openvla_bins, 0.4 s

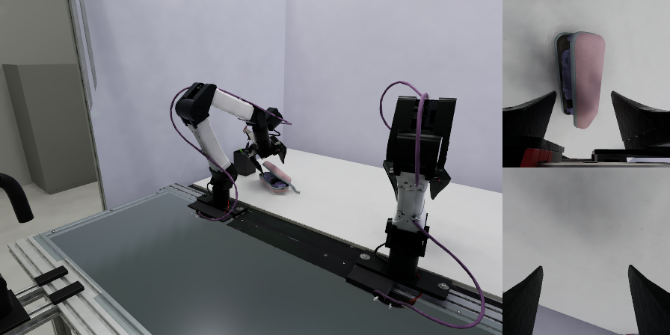R 464 80 895, 11 69 72, -99 13 2, 93. L 82 -6 1277, 18 61 77, 86 -48 18, 93. Camera 511, 0 -94 -34

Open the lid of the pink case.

128 128 128 128 128 128 255 128 128 128 129 128 128 255
